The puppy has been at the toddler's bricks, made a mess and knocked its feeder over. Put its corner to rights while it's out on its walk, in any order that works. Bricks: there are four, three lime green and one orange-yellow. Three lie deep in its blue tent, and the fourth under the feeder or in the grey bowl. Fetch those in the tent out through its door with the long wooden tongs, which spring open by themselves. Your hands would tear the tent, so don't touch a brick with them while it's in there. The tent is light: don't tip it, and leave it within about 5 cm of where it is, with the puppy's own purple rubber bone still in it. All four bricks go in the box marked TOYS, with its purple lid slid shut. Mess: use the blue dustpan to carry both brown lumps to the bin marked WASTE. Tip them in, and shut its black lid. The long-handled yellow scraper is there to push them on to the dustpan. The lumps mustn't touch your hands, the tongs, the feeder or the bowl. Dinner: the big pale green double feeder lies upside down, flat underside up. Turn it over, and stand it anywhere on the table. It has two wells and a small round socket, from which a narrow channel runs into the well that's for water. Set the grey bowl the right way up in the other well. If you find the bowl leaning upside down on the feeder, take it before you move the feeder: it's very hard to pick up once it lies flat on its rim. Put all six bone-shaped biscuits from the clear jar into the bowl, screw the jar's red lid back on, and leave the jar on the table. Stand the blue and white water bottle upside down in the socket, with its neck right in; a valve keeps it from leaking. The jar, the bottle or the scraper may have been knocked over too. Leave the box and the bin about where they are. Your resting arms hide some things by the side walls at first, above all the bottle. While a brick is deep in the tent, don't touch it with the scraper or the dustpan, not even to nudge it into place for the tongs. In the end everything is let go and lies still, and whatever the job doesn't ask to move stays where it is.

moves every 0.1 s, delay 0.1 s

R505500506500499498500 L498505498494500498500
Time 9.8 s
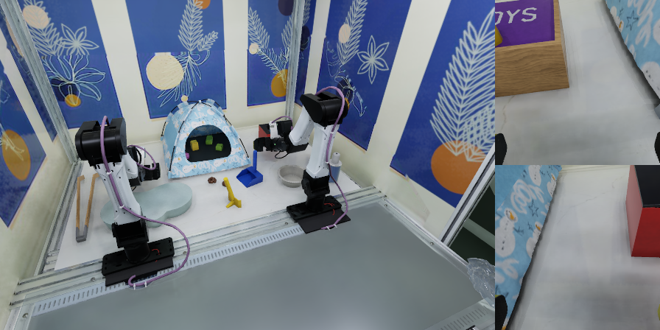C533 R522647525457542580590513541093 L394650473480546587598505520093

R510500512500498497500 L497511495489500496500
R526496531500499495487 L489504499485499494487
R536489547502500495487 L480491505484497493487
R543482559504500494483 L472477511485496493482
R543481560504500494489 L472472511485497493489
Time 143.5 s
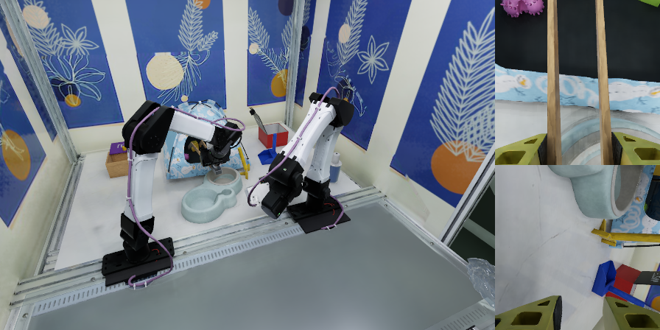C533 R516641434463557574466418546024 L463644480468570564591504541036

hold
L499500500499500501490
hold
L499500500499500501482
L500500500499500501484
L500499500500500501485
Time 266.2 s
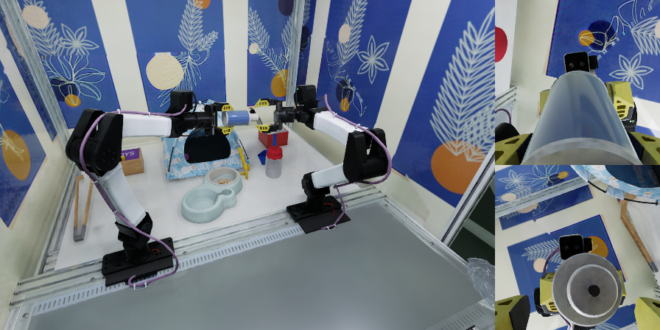C533 R509592477403513522505594467064 L490591469586515549503403524056

R522498527525509487500 L487521489492509521490
R510499539532510483500 L483517489491510524490
R507503550534513480500 L481516489492509525490
R507506555534515478494 L482521485490510526490
R507502556537515477494 L482531483487511528490
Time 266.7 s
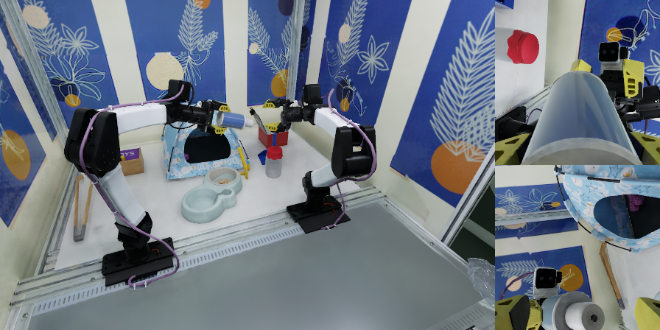C533 R516597488410522537519598489064 L485591467583534544526406522056

R507498555538514475494 L481539482484510531490
R508494555539514474500 L479545482483509534490
R509493555538513473500 L478547477482509537490
R510493555537513472500 L479546472482509539490
R511492553536513471495 L483545468482509540490
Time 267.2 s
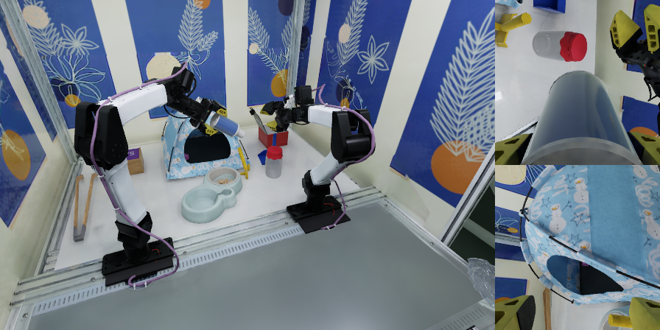C533 R518606505424533556549586516058 L480595464570562536559422521056

R511491552535512471495 L486544463482510540490
R512489551534512470495 L487545460481509540490
R513488550533512469500 L486546459481508541490
R513487548531511468500 L488546457481507541490
R514486546530511467500 L489546455482506542490
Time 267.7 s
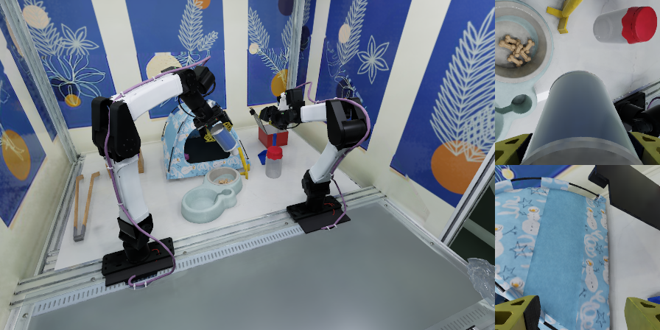C533 R520614519443540571578554532051 L481604456542587525587453516056

R514486544529511467500 L493545454483506540490
R514486542528511467500 L495544454485505538490
R513487538525511468500 L493543463486503531490
R512486535523511470500 L490541472488500525490
R510484530520510476500 L482538481489498519490
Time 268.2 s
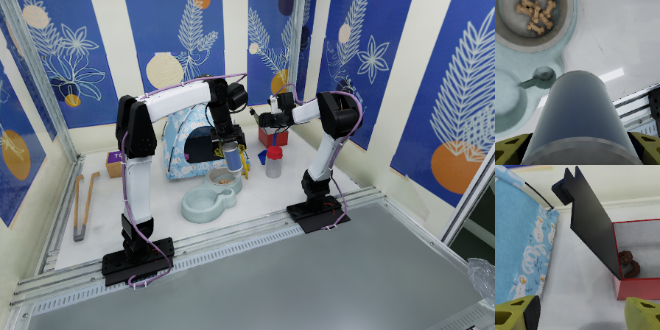C533 R523621531464542583593509535051 L490615443516597516598483504056

R508483527517508481500 L477538485489496517490
R505481522514507488500 L475535485489496516490
R502481518511505493500 L477528486489496515490
R500478514510504498500 L479521487490496513490
R500477512509504500500 L479519487491496513490
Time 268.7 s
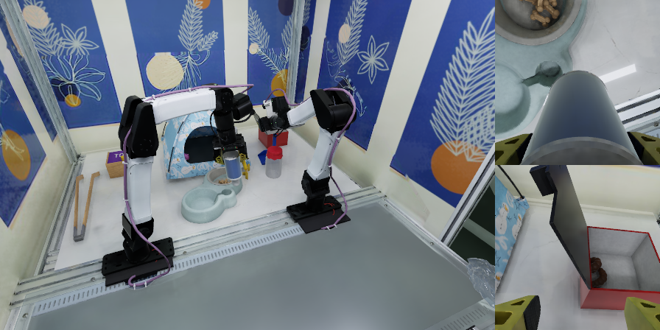C533 R525624535476541588593484532051 L489622442511598514599488504056

R500477511508504501500 L478519486490496514490
R499478511507503502500 L477519486490497514490
R499479510507503502500 L477518486490497514490
R499479510507503502500 L477518486490497514490
R499482509506503502500 L478517485490497513490
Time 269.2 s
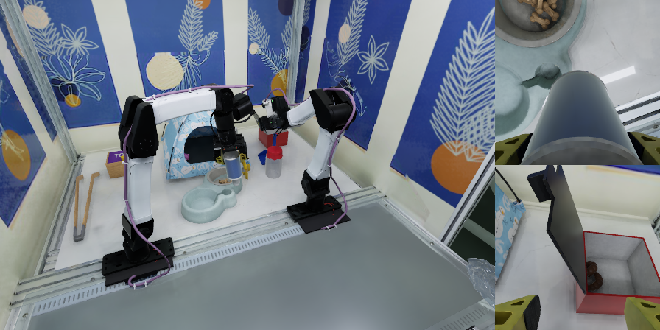C533 R525622536478539590594482531051 L489622442511598515599488505056

R500488506504502502500 L479516484490498512490
R500495503 L480510484491499510490
L483505485493499508490
L486501488494500507490
L489501490495500505490
